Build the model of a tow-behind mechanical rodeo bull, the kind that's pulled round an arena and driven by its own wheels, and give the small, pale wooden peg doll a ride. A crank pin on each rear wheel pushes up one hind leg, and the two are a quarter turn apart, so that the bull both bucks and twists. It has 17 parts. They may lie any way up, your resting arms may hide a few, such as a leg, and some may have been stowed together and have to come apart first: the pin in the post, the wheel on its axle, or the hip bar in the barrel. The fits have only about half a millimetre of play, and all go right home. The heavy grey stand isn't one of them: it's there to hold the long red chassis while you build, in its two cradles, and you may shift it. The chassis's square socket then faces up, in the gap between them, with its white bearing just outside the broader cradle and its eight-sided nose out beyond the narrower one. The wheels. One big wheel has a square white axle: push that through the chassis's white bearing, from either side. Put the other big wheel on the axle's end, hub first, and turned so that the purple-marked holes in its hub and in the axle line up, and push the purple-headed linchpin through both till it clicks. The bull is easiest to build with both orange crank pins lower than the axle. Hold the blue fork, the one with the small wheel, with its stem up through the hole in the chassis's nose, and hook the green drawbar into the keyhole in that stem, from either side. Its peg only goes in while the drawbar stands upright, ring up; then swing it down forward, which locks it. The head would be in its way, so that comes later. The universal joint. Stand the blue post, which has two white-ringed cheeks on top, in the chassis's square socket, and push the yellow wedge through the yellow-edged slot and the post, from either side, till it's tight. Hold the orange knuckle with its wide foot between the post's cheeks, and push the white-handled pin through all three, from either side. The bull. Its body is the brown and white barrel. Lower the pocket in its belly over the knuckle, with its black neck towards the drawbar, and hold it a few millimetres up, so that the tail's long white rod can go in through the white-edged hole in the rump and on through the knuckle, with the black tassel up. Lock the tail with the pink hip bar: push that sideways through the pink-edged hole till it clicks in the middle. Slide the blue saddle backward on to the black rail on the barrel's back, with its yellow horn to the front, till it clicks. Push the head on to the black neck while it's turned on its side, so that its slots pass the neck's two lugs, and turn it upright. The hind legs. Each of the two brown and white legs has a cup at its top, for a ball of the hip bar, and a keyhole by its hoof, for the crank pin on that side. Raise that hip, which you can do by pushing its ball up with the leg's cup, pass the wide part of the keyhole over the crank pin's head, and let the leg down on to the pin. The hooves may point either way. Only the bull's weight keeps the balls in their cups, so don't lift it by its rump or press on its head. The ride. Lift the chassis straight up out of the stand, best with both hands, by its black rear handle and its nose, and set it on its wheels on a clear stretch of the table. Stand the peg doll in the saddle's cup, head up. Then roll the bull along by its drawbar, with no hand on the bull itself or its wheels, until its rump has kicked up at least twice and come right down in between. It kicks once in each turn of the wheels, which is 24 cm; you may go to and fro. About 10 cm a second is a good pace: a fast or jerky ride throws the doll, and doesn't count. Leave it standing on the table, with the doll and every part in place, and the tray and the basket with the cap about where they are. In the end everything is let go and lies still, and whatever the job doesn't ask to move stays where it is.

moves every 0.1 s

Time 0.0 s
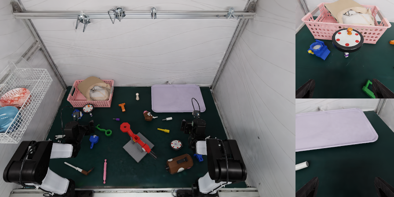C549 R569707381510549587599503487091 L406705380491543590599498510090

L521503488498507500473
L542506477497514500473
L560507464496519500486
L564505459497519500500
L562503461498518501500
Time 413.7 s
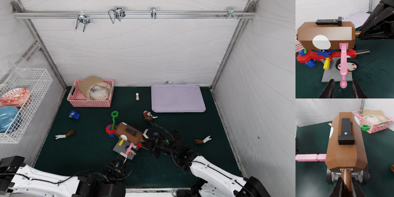C549 R495682337417537542545499589016 L474685317535534587588521457027

L501498500500500500481
L502498500500500500481
L502498500500500500491
L502498500
L502498500
L502498500
L502498500
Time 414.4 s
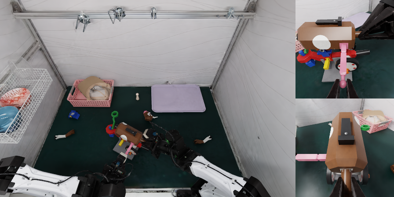C549 R495682337417537542545499589016 L474685317535534587588521457010

L502498500
L502498500
L501498500
L501498500
L501498500
L501498500
L501498500
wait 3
R501501502501503500490 L503499502
R502501504503505499490 L505499505500500498500
R501502501502503499490 L508498508
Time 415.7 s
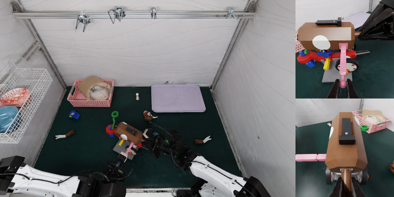C549 R495682338418537543546498589016 L474684318535534587588521457010

R500503497501500499490 L510498509500502498500
R499503495 L512498511500503497500
R498503492 L514497512500503496500
R496503490499496501490 L516497513500503494500
R496503489498495501490 L517497514500503494500
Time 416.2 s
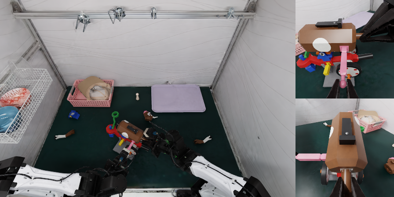C549 R497682340420537547549495587016 L476684323534534588587524457010

R496503489498496501490 L516497515500502494500
R496503489498496501490 L515498514500502494500
R496503490498496501490 L513498512500502495500
R497503490498496501490 L512498511499502495500
R497503491498496501490 L511497511499501494500
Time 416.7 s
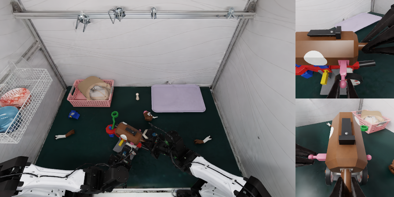C549 R495683337418537544547497588016 L479684328534534588588522457010

R501502498 L508498506500501496500
R502502500 L504498504
R502502501 L502499503500500498500
R502502501 L502499502
R501502501 L502499502
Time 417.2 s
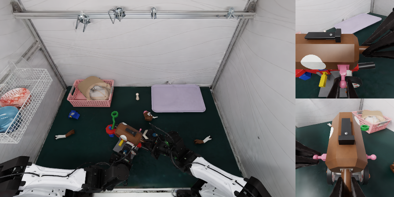C549 R495683337418536544546498589016 L480684329535534587588521457010

R501502501 L502499502
R501502501 L502499502
R501502501 L502499502
R501502501 L501499502
R501502501
hold
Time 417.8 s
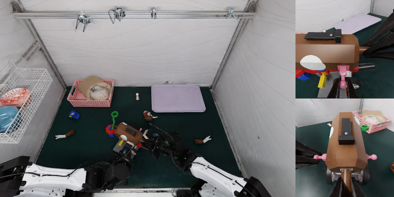C549 R495683337418536544546498589016 L480684329535534587588520457010

hold
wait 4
L501499500
L502499501
L502499502
L501499502
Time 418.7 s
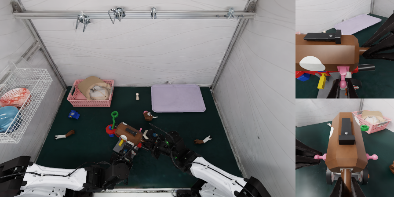C549 R495683337418536544546497589016 L480684330535534587588519457010

hold
hold
hold
hold
L500499501500500500515
L500499501500500500515
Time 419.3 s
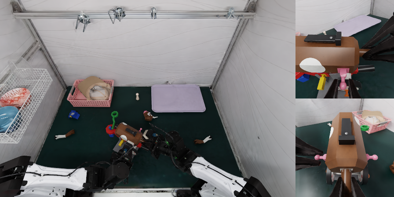C549 R495683337418536543546497589016 L481683330536533588589518457019

L499501500500500501509
L498504499
L497505499499500503500
L497506499499500503500
L486507487499498505500
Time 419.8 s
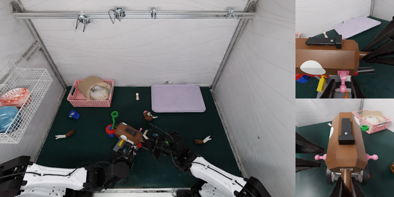C549 R495683337418536543546497589016 L481683330536532588589517458024

L474507475500495506500
R503501502 L466493477499492506500
R504502503499501498490 L461479488499489506500
R504501504 L456458512497483505540
R503500504499501499490 L453445526496480504540
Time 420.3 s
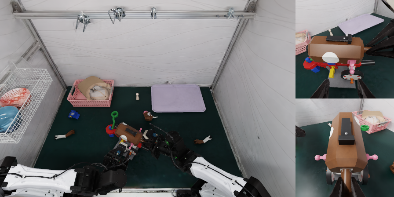C549 R495683337417536543546497589016 L473673325528537589591518463053

R503500504 L448447535495475501524
R503500503 L447456535495472498500
R502500503 L446476535494470496500
R502500503 L446489538493468494500
R502500503 L447504541492467493500
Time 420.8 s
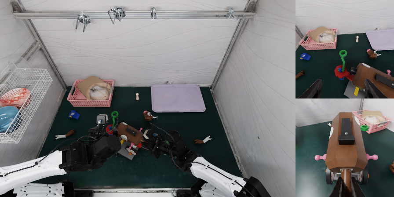C549 R496683337417536543546498589016 L454655344495540592600506503067

R502500503 L450512542492468490500
R502500503 L451519541492469490500
R502500502 L452522540493469490500
R501500502 L452522538493469491500
L452522537493469491500
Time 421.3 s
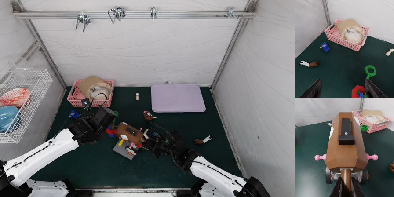C549 R496683338418537543545498589016 L432660363460550577588497547067

L451522535492469491500
L450523534492468492500
L451526531492468492500
L452530528491468493500
L455537526492470493500
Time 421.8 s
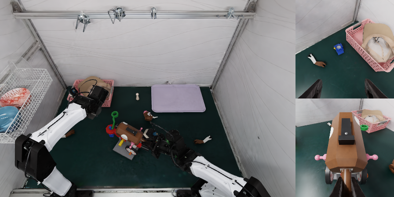C549 R496683338418537543546498589016 L412668381438560550559494581067

L458542526493471493500
L463550524494474494500
L468554523494477494500
L473560520495480495500
L476562519497482495500
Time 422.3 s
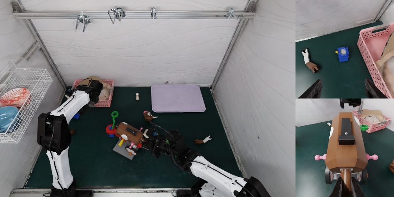C549 R496683338418537543546498589016 L399685394431567528532494595067

L479565517497484496500
L481566517498485496500
L484553513498490498500
L487541507497495499500
L491521499497498501500
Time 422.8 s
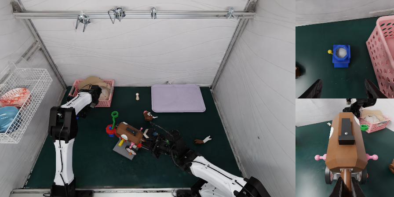C549 R496683338418537543546498589016 L391708401431571515516496599067

L494509495496499502500
L496507493495500502500
L497507492495500502500
L497507492495500502500
L497507491495500502500
L497507491494500502500
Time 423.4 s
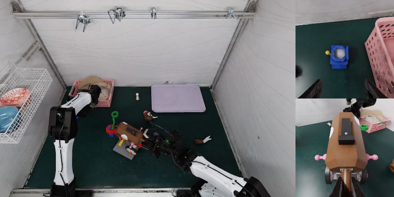C549 R496683338418537543546498589016 L391708402431571515516494599067

L497507491494500502500
L497507491494500502500
L497507491495500502500
L497507492495500502500
L497506494496499502500
L498502498
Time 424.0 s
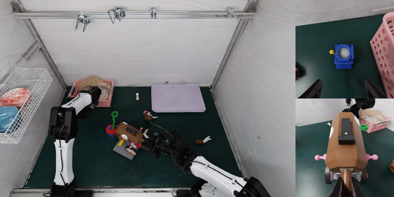C549 R496683338418537543546498589016 L390710400430571512516500599067

hold
L499496502
L500494504
L500495504503500500500
L501496504
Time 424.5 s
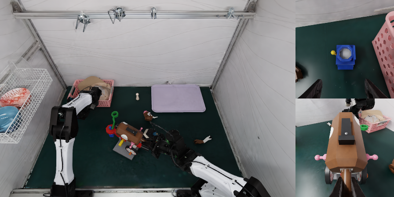C549 R496683338418537543546498589016 L390710399430570510516502599067

L501497502
L501497502
L501497502
L501497502
L501497502
L500497501
L500497501
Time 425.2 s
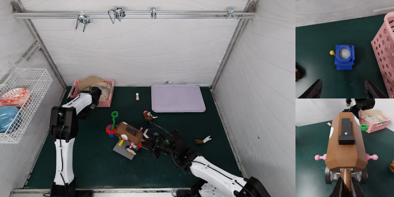C549 R496683338418537543546498589016 L390710400430570511516500599067

L500498500
L500498500
L500498500
L498503503501500498500
L495509507501500497500
L490513508
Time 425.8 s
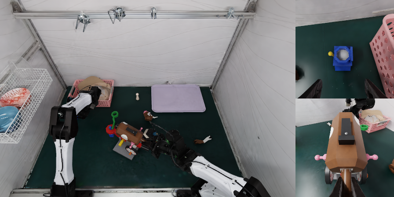C549 R496683338418537543546498589016 L389710401430570512515498599067

L487516507501501498500
L488520506
L491523503497502498500
L493523501496502498500
L495523500496502498500
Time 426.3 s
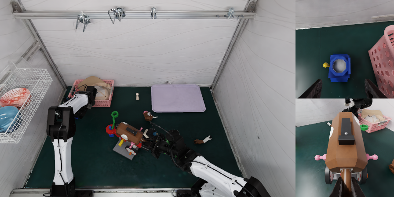C549 R496683338418537543546498589016 L383711403429569514514494599067

L496525498495502498500
L497526496494502498500
L499524495494501498500
L500524494493501498500
L501523494493501498500
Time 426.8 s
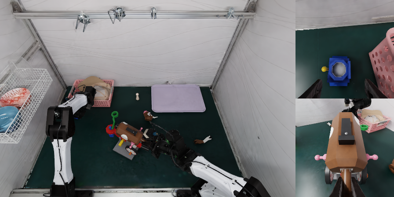C549 R496683338418537543546498589016 L382712404429569515514494599067

L501523494493501498500
L501523494493501498500
L501523494493501498500
L501523494493501498500
L502520494494501498500
L502512496496501498500
L502505497
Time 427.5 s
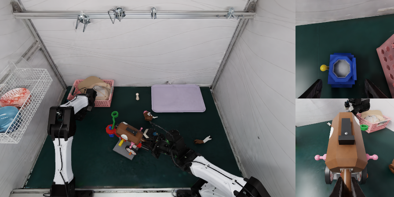C549 R496683338418537543546498589016 L382718402430571511515499599067

hold
hold
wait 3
L499499501
hold
L499499500501500500460
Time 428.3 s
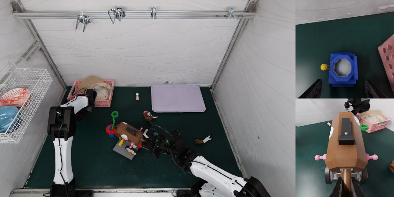C549 R496683338418537543546498589016 L382718402431571511515500599057

L499499499501500500460
L499499500501500500460
L500499500501500500460
L500499500501500500460
L500499500501500500460
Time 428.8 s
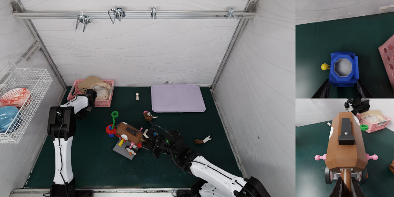C549 R496683338418537543546498589016 L382719402430571511515500599041

L504478494497502499490
L507458487494503499490
L518436484494511498490
L527416487497519498490
L535410488501524498490
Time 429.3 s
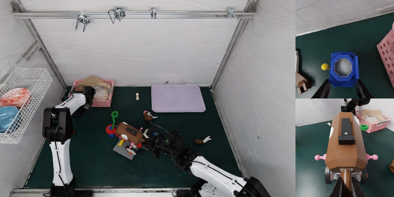C549 R496683338418537543546498589016 L385704397433573513525505597041

L540419485500527498490
L543437480498529498490
L544449476495531499490
L548455475496534500490
L552454477499536500490
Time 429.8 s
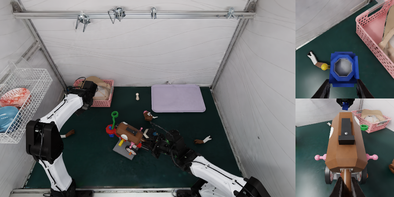C549 R496683338418537543546498589016 L402681386445576534559507580041

L555456475500537500490
L556458474501538500490
L555463472501538501490
L553467470500537501490
L552468471500536502490
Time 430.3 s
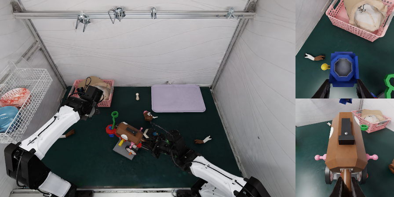C549 R496683338418537543546498589016 L421670374464577553588509547041

L552468471501536502490
L552469470502536503490
L552469469503536503490
L553471471506536502490
L555474473508536501490
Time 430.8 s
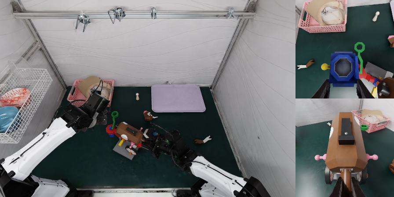C549 R496683338418537543546498589016 L442660361489576564599513502041

L557482475510535499490
L561488479512535497490
L561499480514534496490
L562505481515532494490
L543505488511517493490
